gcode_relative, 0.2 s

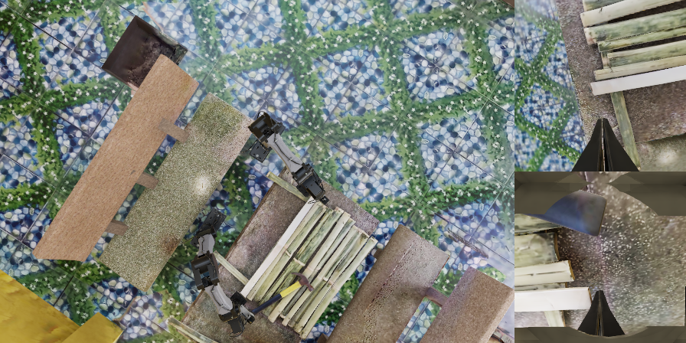R 304 -452 43, 13 -1 -99, -15 -99 -1, 0. L 296 181 124, 38 -9 -92, -22 -98 1, 3. Camera 73 126 2012, -2 -1 -100, 83 55 -2

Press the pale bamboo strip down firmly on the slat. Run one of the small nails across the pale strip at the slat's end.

T1 G91 G1 X-0.1 Y4.7 Z0.3
T2 G91 G1 X0.0 Y0.0 Z0.0 A0.0 B0.0 C0.0 S2.9
